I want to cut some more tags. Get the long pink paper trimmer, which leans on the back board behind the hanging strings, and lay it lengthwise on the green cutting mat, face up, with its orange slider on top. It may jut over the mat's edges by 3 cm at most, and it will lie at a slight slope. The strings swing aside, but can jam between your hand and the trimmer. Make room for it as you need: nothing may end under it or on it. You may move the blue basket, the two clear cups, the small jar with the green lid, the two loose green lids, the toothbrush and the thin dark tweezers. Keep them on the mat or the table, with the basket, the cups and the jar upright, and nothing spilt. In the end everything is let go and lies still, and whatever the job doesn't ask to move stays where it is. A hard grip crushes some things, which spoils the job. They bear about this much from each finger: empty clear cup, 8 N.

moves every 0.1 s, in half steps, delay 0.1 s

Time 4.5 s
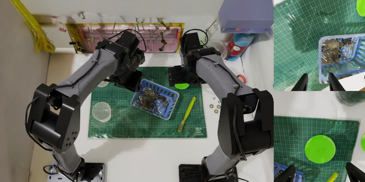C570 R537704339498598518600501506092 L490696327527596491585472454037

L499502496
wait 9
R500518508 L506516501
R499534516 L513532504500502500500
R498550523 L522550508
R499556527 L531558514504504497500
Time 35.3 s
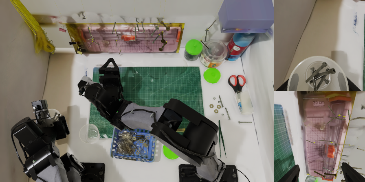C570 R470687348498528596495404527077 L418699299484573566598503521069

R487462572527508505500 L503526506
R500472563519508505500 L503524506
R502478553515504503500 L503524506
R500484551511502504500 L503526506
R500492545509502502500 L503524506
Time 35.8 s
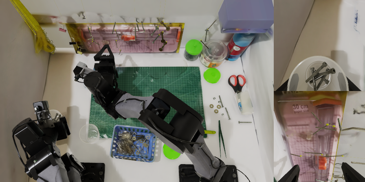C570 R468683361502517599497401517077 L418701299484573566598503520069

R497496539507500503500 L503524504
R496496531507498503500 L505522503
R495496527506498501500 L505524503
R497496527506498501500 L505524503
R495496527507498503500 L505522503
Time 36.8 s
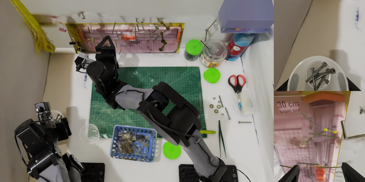C570 R468683369502516599498401516077 L418704300485573566598502519069

R498500511 L500504502
R498500509
R500500508
R499494506
R499492504
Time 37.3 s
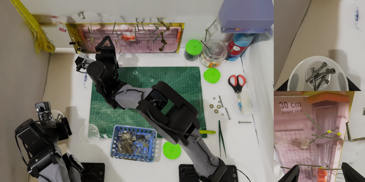C570 R468684370502515599497401515077 L418705300486573567598501519069

R498492502
hold
hold
hold
hold
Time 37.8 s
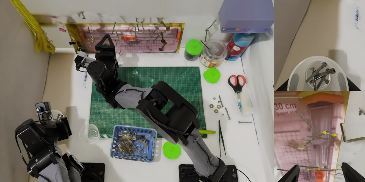C570 R468683371501514599499401514077 L418705300486573567598501519069

R504504509
R506506521
R507506535
R508508543
R504508542
R501512538
R496512523497498496460 L500500500500500500521
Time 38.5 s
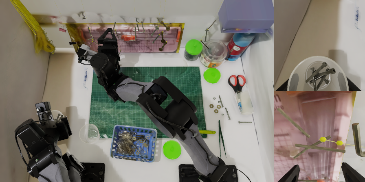C570 R469683378502512599500401512077 L418705300486573567598501519069

R499512515497498496460 L500500500500498500521
R503502516498500498460 L500500500500500500512
R510504512495500497461
R510506510495500497465
R510506510495500497466
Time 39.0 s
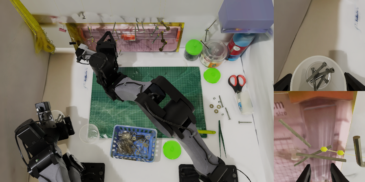C570 R468683379501512599500401512036 L418704300486573567598502519089

R510508510495500497466
R509502506495500497490 L502484498
R510496500495500497490 L502466498
R509490494495500497490 L502440500
R508484490495500497490 L502422502
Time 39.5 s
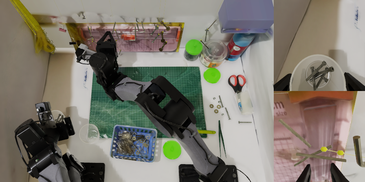C570 R468683379501512599500401512036 L418704300486573567598501519089

R510480486495500497490 L502422500
R510480486495500497490 L505452495
R509478484495500497490 L506464491495498497500
R511474482495500497490 L509468492495498497500
R510472480 L505462493
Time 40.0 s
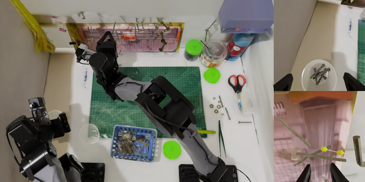C570 R468683379501512599500401512036 L418693300485572568598502519089

R510470478 L503462495
R508468478 L503468495
R508468478 L503472495
R508466478 L501472496
R508464476 L501470496
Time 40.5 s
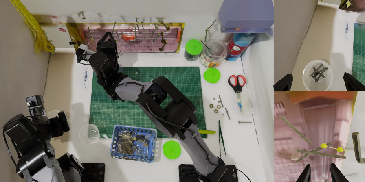C570 R468683378501513599500401513036 L419688300486571568598502519089

R508464476 L499474496
R506464477 L499482494
R506464478 L499488494494498499500
R506464478 L499490494494498499500
R506464480 L499488496
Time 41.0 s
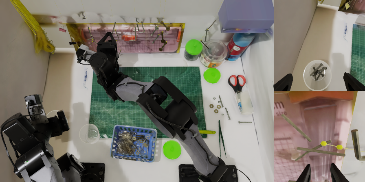C570 R468683378501514599500401514035 L419686300486572568598501519089

R506464480 L497488496
R505464485 L498490498
R502468489 L500496498
R499470492
R497474494507502503490
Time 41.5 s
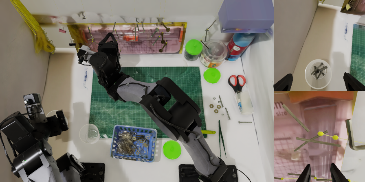C570 R470682376501517599497401517035 L419685300485573567598502520089

R497474496507502503490
R500476498507502505490
R502478502507504505490
R503482504505504505490
R503486504505502505490
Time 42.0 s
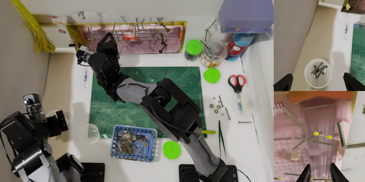C570 R469681375502516599496401516035 L419685300485573566598502520089

R499488504505500505490
R498488502505500505490
R498490502
R498494502
R498496502
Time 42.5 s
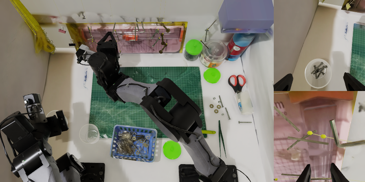C570 R470679376502514599498401514035 L419685300485573566598502520089

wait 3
R498494490492500501490
R496492478484500501490
R494488458472500501490
R493484442464498501490
R495484430457498500490
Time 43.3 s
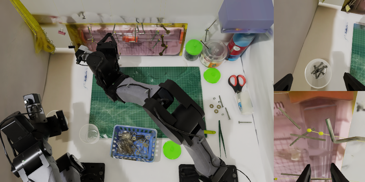C570 R469679372502521598499402521035 L419685300485573566598502520089

R498484425455500498490
R504488422455500498490
R511494417455502496490
R520504413454502494490
R526514414452504493490
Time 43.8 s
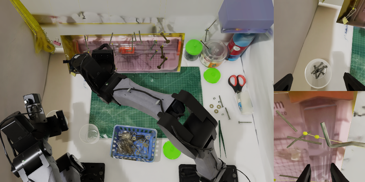C570 R466677358498545589501411545035 L419685300485573566598502520089

R533526414449504489490
R537536414447504488490
R545552414441504487490
R551564413436504486490
R564570419434504484490
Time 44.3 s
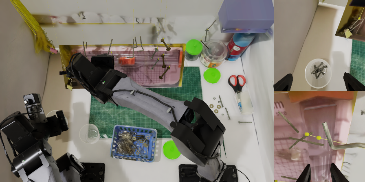C570 R467675346495564577502423564035 L419685300485573566598502520089

R575572425432504484490
R589572434430504485490
R600572446430506485490
R597572453430506485490
R588576449428504485490
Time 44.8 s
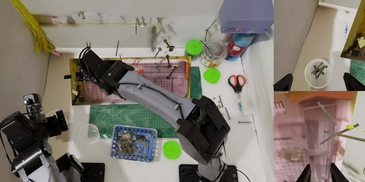C570 R475683339494584554501446584035 L419685300485573566598502520089

R569580444426500486490
R556590442422498484490
R546608440419496481490
R545622435417496479490
R545614428423498478490
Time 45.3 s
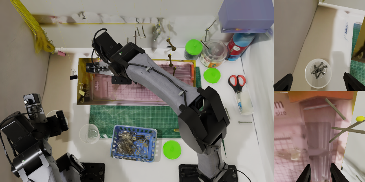C570 R480688341490594533503467594035 L419685300485573566598502520089

R548600422428498477490
R543586425435502480490
R539580427440502483490
R541580429442504483490
R541580429442506483490
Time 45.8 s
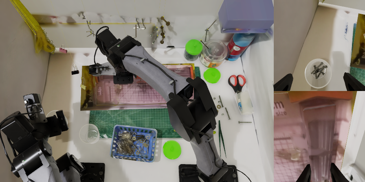C570 R481695340492598517498482598036 L419685300485573566598502520089

R540580431442506483490
R538580432442506483490
R538574430444506484490
R537568428448508485490
R537562428450508485490
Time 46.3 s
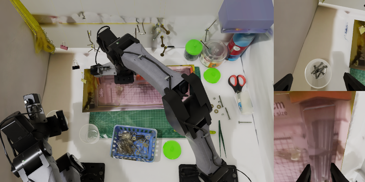C570 R481699340494599511497489599036 L419685300485573566598502520089

R538558430452508485490
R538558430452508485490
R538558430452508485490
R536554432455508486490
R531538437461506487490
